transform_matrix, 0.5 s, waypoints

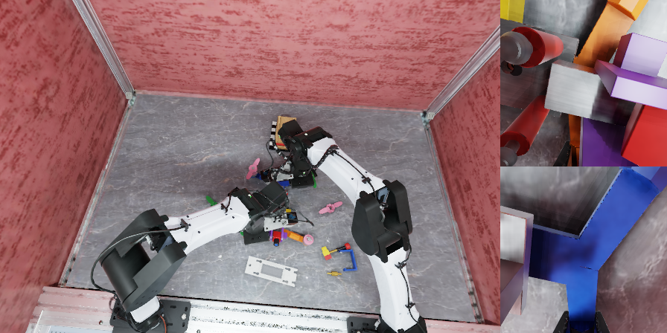R 407 -69 24, 3 -1 -100, 98 21 2, 19. L 238 41 25, 5 -15 -99, -98 -21 -2, 17. Camera 25 54 827, 47 3 -88, 8 -100 1
right matrix: -0.207 0.978 0.026 0.407 0.978 0.208 -0.015 -0.069 -0.020 0.022 -1.000 0.024; gripper: 0.019
left matrix: 0.208 -0.977 0.053 0.238 -0.965 -0.214 -0.149 0.041 0.157 -0.020 -0.987 0.025; gripper: 0.017

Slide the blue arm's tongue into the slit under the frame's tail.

right matrix: -0.215 0.976 0.017 0.403 0.977 0.215 0.007 -0.068 0.003 0.018 -1.000 0.027; gripper: 0.005
left matrix: 0.221 -0.973 0.071 0.239 -0.963 -0.229 -0.141 0.041 0.153 -0.037 -0.988 0.025; gripper: 0.001
